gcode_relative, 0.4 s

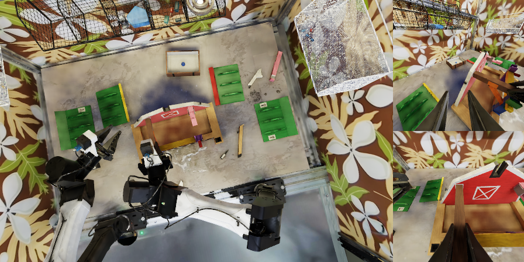R 282 77 181, 84 5 -54, 4 -100 -4, 18. L 360 194 208, 66 -74 -17, -74 -67 7, 34. Camera 248 -70 867, 8 -2 -100, -21 -98 0

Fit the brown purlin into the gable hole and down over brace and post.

T1 G91 G1 X-0.1 Y0.2 Z0.0 A0.3 B-0.1 C-0.1 S0.0
T2 G91 G1 X0.0 Y0.0 Z0.0 A0.0 B0.0 C0.0 S34.5
